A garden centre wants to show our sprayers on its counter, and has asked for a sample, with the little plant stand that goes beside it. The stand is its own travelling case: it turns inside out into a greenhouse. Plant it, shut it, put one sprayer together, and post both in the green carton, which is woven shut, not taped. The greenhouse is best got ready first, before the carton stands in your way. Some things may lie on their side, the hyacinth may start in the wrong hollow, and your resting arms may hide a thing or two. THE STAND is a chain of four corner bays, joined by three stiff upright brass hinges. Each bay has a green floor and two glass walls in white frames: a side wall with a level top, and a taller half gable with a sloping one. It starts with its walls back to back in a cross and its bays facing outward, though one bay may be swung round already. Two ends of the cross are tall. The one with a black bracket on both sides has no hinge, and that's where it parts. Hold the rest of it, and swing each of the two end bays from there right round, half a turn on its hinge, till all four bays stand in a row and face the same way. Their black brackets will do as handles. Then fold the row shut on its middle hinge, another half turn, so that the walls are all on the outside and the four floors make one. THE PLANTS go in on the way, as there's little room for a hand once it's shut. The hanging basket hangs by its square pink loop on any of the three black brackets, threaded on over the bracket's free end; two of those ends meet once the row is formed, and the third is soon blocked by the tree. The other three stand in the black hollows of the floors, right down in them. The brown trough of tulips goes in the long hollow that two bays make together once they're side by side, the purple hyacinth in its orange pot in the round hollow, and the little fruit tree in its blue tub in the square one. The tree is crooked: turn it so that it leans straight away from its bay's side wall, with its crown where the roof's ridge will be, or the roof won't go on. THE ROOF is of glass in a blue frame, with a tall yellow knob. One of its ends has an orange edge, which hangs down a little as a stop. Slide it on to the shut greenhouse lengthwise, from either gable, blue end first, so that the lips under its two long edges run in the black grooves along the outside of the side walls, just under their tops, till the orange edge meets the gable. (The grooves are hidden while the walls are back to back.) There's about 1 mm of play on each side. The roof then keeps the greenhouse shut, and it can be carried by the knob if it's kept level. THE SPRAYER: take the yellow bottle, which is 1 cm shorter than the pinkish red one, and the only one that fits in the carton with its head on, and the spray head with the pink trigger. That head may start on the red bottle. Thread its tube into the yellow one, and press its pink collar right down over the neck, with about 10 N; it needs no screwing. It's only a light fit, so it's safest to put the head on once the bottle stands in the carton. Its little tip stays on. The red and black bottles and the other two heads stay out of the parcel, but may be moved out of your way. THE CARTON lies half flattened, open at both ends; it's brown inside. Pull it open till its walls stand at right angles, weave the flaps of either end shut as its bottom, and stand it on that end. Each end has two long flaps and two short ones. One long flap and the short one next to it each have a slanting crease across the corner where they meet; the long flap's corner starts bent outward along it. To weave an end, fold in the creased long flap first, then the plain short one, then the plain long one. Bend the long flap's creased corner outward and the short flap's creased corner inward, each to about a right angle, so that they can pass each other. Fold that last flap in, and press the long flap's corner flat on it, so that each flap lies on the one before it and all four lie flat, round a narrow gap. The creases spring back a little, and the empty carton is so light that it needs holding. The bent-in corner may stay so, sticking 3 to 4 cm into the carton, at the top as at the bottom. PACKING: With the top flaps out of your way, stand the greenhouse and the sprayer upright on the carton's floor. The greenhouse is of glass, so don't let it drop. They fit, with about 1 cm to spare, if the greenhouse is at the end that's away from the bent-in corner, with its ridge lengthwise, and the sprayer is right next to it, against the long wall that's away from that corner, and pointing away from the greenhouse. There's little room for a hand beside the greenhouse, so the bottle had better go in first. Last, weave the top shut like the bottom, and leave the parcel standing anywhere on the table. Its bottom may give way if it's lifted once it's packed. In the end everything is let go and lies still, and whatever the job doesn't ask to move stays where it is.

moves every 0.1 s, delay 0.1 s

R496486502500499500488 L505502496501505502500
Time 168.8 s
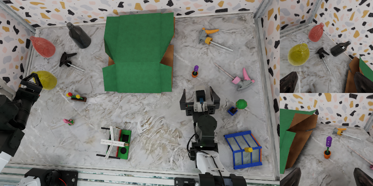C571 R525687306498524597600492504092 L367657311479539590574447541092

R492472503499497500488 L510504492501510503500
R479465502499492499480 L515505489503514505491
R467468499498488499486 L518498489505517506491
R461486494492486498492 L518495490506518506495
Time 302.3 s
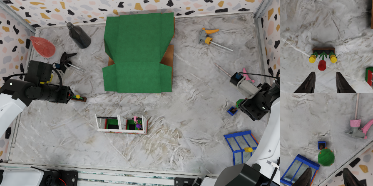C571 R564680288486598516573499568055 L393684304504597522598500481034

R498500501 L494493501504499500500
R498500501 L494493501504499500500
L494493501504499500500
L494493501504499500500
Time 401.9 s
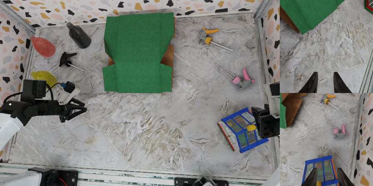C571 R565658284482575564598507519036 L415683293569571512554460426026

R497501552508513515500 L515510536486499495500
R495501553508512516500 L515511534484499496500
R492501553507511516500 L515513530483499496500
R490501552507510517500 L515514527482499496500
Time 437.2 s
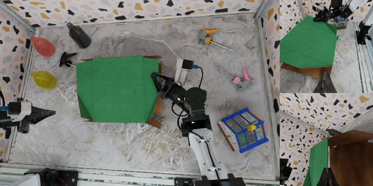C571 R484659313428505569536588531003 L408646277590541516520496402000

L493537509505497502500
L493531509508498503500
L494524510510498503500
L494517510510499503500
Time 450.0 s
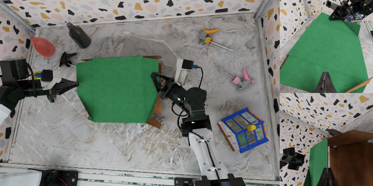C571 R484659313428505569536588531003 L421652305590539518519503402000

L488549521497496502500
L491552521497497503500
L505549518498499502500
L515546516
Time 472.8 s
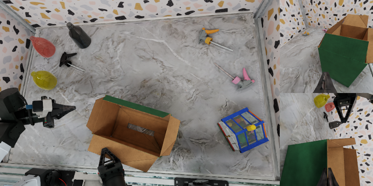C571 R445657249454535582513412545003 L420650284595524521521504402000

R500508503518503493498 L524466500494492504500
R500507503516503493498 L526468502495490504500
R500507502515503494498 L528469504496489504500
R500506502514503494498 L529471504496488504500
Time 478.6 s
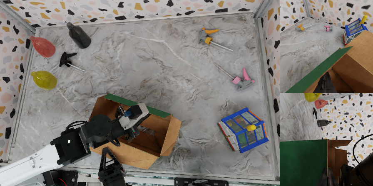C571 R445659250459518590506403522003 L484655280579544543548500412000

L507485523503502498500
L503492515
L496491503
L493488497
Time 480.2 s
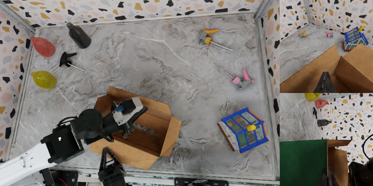C571 R445659250459518590506403522003 L482648280580541543547500412000

L495497497
L495496497
L495496497
L495496497
L495496497
L495496498
L497497498
hold
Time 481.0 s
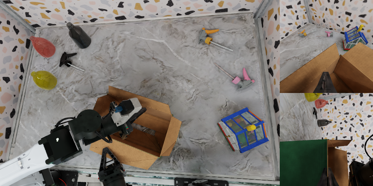C571 R445659250459518590506403522003 L481646279580541543547500412000

hold
hold
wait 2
L491489504499496500514
L482477508497492500509
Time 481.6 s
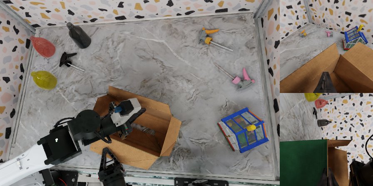C571 R445659250459518590506403522003 L480647279580542543547501412003

L483476508497493499506
L476470511496489497504
L467474516495484497506
L464479518493482499500
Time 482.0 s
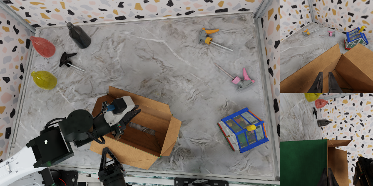C571 R445659250459518590506403522003 L474641280576544548553499416014

R501500500500500500525 L460481519493480498505
R501500500500500500525 L457483519492479498505
R500499500500500501517 L460488517492481498500
R504486489499501507500 L459488518492480498500
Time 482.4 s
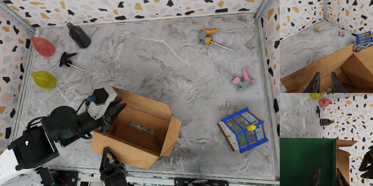C571 R446663250460521589498402522026 L464638285568547557566495425019

R510483478499501508500 L458489518492479498500
R512481476499502509500 L462490516493481498500
R510463483498505511500 L459491517493480498508
R505446491498508513500 L457491517493479498508
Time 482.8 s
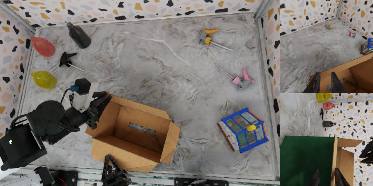C571 R448665243457523587491403522026 L453636289557552564578491438020

R501441495498508515500 L460492516494481498500
R499442507498509513506 L462492514494481498500
R499449518497510509506 L464493513494482498500
R496446525497510508500 L462494514494481497500
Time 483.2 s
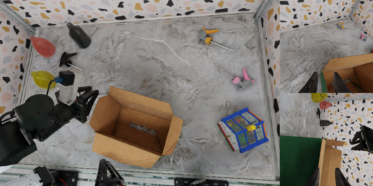C571 R447653241460524588493403523030 L442635294545556570588488453026

R496452522496508510500 L469494512495485497500
R498457525495508509500 L469496511495485498507
R499461529495508507500 L469495511495484498507
R498458536494509507500 L464494513495482498500
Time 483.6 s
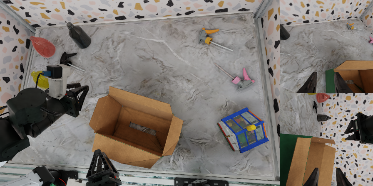C571 R447643250470529591493404528031 L432635298534560572594486468033

R499462527496506508500 L470495511496485498500
R501465528495506508507 L470499512496485499500
R503468532495506507507 L469502512495484499500
R505465541494508507500 L464501514494482499500
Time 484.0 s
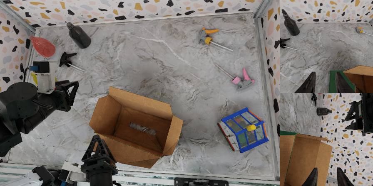C571 R448638260478536591492407534038 L423635301524563574597484482033

R503467531496506509500 L472500513495485499500
R505469530496506509500 L472503513494485499507
R507472532496506508500 L471508513493485500507
R510471540496508508500 L465509515493482500500
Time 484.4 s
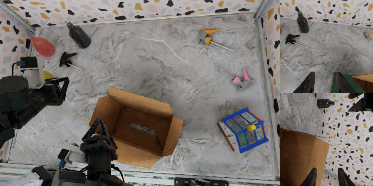C571 R451635270485542590492409541038 L415634303516565574598483494038

R508471532498506509500 L472507513494485500500
R509473530498505510505 L472507512494485500500
R511474532498506509505 L469507513494484500500
R515473539497508509500 L463508515493482500500
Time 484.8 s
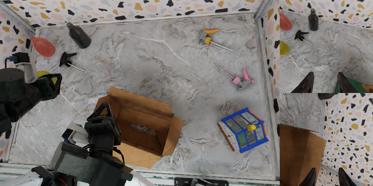C571 R457634282494550587493413549042 L405636307505570572598483510039

R510472531500506510500 L471507512495485500500
R512475529500505510500 L471509511494485500507
R515476530499505509500 L470510511494485500507
R519475538499507510500 L463510514493482500500
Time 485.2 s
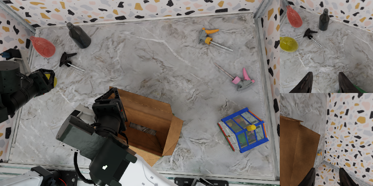C571 R463634291500556583496417556042 L397638310495573568596484523046

R514475531501506510500 L470510512494485500500
R515477528501505509500 L471511511494485500500
R517478529501505509500 L469512510494484500500
R522478535500506510500 L463513513493482500500
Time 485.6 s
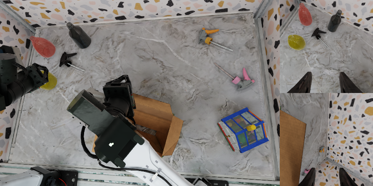C571 R469634299505561579500421561042 L389640313488576564593486535046

R518477529502506509500 L469511511494485500500
R517479527502505509506 L469513510494485501500
R519480527502505509506 L468515509494484501500
R524481532502506509500 L463517512493482501500
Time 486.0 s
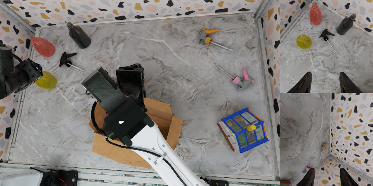C571 R479636307510568573505427568047 L380643317479579557586488549046

R521479528504506509500 L469515510494485501500
R520481526504505509500 L469518509494485500500
R522482526503504509500 L467520508494484500500
R527482530503505509500 L462522511493481500500
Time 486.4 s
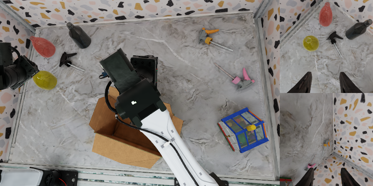C571 R488638314513573567511432572047 L371647320472582550579490560046

R523481527505505508500 L468519510494484501500
R522483524504505508500 L470524509494485501500
R523484524504505508500 L469527507494484501500
R528485528504505508500 L463531509493482501500
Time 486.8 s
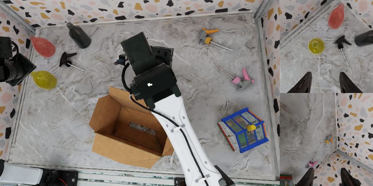C571 R498641320514578561518437576047 L363653323466584542571494570046

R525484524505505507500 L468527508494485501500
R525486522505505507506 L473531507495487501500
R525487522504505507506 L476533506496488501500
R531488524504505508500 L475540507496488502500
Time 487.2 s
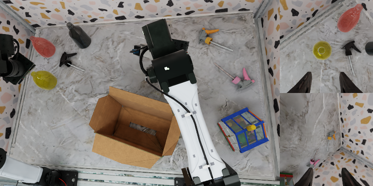C571 R508644324515582555524442578053 L356660326462586535562496578046

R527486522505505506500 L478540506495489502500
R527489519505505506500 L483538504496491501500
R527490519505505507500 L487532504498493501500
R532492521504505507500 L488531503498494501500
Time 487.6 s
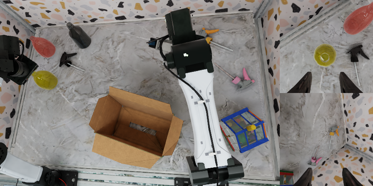C571 R518648327515586549531449580053 L353670327460587530558499582046

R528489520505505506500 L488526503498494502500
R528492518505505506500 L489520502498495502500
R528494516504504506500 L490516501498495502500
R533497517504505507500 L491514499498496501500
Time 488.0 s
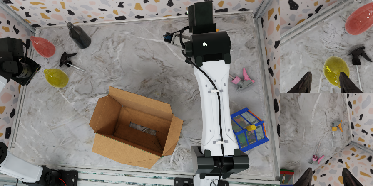C571 R529652329514589543538455581053 L352673328459586530557498582046

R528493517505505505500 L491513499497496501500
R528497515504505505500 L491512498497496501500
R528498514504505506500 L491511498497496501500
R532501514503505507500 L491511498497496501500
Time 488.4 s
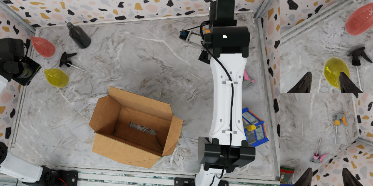C571 R539658329511592536545463581053 L352674328459586530557498582046

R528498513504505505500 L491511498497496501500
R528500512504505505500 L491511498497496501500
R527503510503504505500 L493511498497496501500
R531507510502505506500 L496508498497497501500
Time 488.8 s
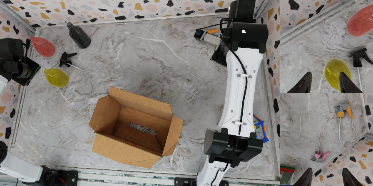C571 R548664329507595530552471580053 L350676328458586528555499584046

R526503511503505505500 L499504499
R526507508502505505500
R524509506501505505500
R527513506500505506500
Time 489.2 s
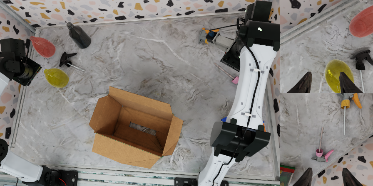C571 R556671328502597523558480579053 L350677328457586527553500584046

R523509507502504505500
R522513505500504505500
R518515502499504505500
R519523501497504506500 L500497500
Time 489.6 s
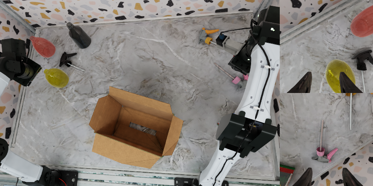C571 R563680325497599515563490577053 L350677327457587526553501585046

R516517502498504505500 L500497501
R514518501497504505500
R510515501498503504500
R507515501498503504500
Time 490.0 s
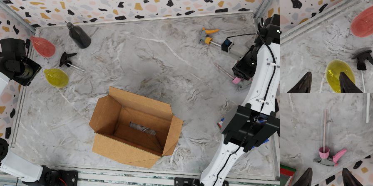C571 R566689322491599506565502576053 L350677328457586526553501585046

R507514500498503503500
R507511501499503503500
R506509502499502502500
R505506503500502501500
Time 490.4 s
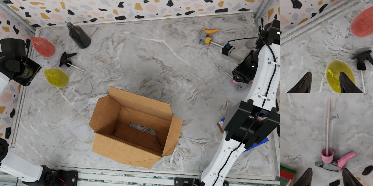C571 R567696319485599498566511574053 L350676328457586526553501585046

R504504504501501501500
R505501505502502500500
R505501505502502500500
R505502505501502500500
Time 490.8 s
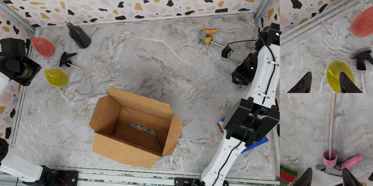C571 R567699318484599494566515574053 L350676328457586526553501585046

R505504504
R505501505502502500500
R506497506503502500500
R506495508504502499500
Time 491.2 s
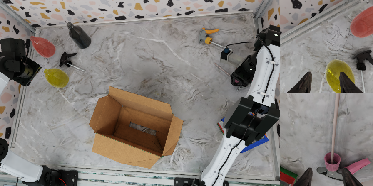C571 R566702317482598491566518573053 L350676328457586526553501585046

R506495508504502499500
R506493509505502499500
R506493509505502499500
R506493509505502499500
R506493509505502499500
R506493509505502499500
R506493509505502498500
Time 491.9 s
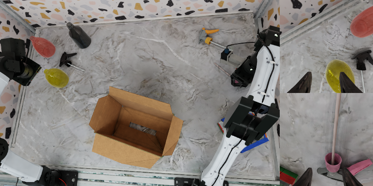C571 R567702317482598491566519573053 L350676328457586526553501585046

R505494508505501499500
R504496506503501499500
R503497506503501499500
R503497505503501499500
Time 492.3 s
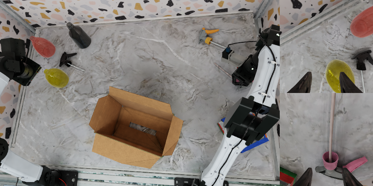C571 R567701318482598493566517573053 L350676328457586526553501585046

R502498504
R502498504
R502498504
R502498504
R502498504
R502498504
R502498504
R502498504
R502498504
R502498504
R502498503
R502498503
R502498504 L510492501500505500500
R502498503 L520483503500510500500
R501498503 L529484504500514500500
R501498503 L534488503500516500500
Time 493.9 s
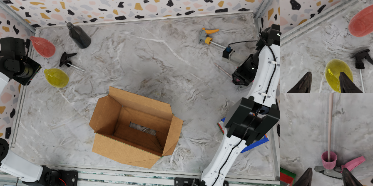C571 R568701318482598493566517573053 L352675329457586528556501583046

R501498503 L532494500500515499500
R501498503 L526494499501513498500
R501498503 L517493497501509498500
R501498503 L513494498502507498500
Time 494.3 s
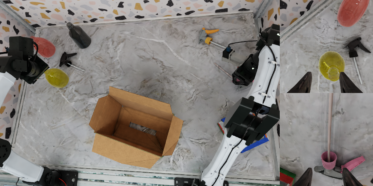C571 R568701318482598493566517573053 L360675330461587531567504575046

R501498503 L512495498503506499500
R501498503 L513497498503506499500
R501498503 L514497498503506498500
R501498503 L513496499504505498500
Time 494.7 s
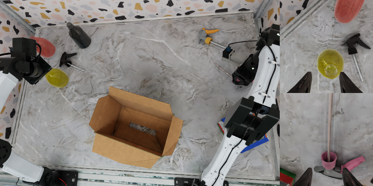C571 R568701319482598494566516573053 L363677330462587532570504571046

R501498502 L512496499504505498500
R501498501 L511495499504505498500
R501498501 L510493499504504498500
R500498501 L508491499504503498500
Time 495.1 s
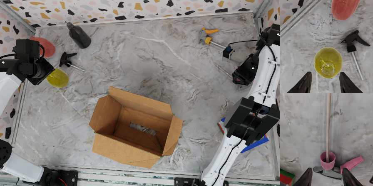C571 R568701319483598494566516573053 L364679330463587533572504570046

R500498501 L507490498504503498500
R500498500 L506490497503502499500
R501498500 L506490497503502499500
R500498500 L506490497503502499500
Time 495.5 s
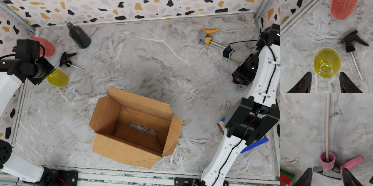C571 R568701319483598495566516573053 L365679330464587534572504569046

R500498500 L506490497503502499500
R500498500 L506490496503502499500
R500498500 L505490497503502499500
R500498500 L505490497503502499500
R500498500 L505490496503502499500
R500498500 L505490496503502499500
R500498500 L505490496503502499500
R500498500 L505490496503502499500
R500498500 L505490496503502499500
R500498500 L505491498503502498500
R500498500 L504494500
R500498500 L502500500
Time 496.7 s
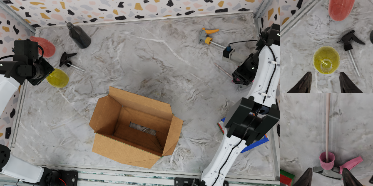C571 R568701319483598495567516573053 L366676330465586537573501568046

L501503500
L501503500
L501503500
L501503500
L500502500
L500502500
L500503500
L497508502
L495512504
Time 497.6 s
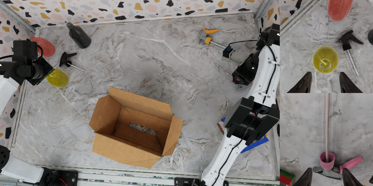C571 R568701319483598495567516573053 L366676330465586537574500568046

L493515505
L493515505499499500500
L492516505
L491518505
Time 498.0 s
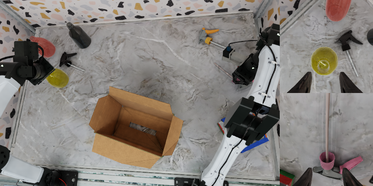C571 R568701319483598495567516573053 L366677331466586539575499567046

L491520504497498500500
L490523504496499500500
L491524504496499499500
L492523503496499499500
